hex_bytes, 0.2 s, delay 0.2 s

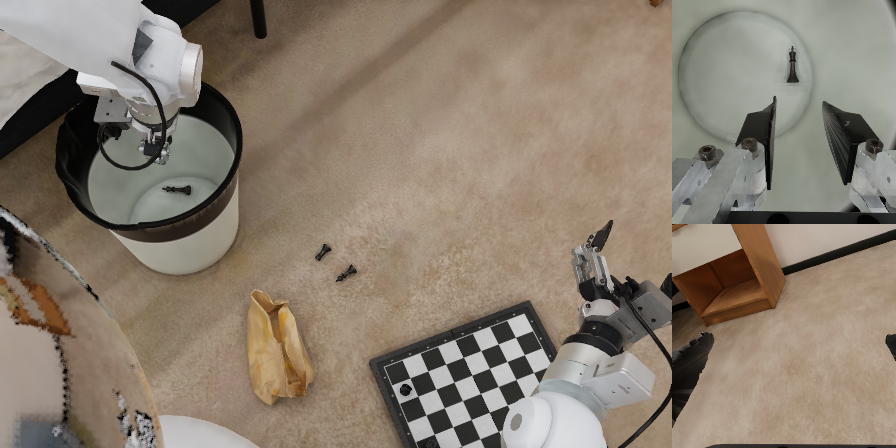R 385 827 388, 53 16 84, 75 37 -54, 101. L -268 955 611, -15 97 19, 13 -17 98, 30. Camera 1142, 0 89 45, 100 0 0

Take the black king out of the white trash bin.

8008008008008008000007CD812A147BD7D8824B22
